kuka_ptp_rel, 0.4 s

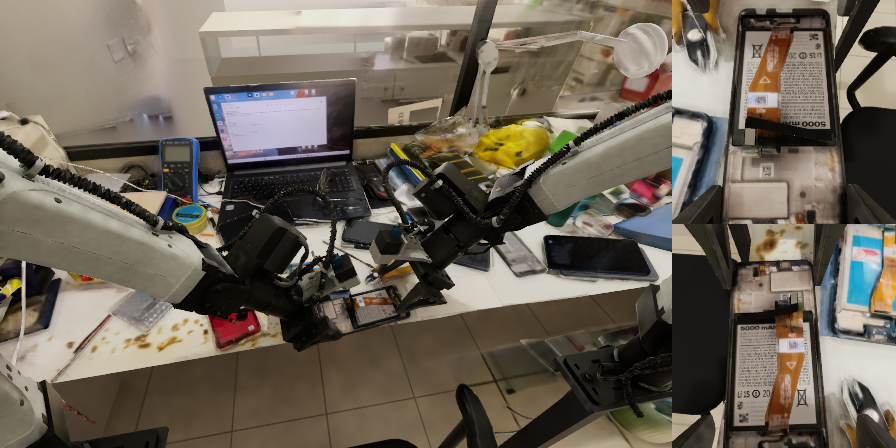R joints 49 97 47 -8 -29 -38, 184 -65 40, -6 67 -74, 100 9 0, 81. L joints -58 98 39 8 17 19, 163 51 16, 8 -66 -74, -99 -12 0, 71. Camera -126 87 488, 74 -12 -67, -16 -99 0

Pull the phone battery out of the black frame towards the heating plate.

R: PTP_REL {A1 -0.05, A2 -0.04, A3 -0.09, A4 0.18, A5 -0.13, A6 -0.06}
R: GRIP(80.3)
L: PTP_REL {A1 0.02, A2 0.03, A3 0.16, A4 -0.13, A5 0.01, A6 0.02}
L: GRIP(53.5)
